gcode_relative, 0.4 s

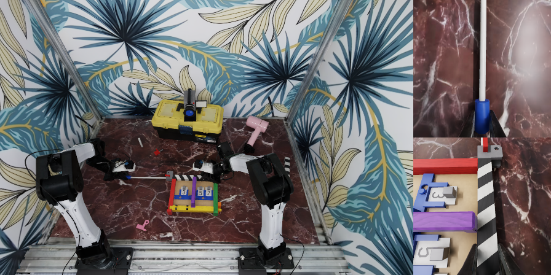R 335 -56 26, 1 71 -70, 100 -1 -1, 22. L 338 311 21, 1 -48 -88, -100 -1 0, 16. Camera -109 -63 898, 62 -1 -79, 0 -100 2

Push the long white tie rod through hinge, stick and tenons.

T1 G91 G1 X1.0 Y-3.4 Z0.3 A0.0 B0.0 C0.0 S9.5
T2 G91 G1 X5.2 Y-12.3 Z-1.0 A3.4 B-1.5 C0.3 S11.2
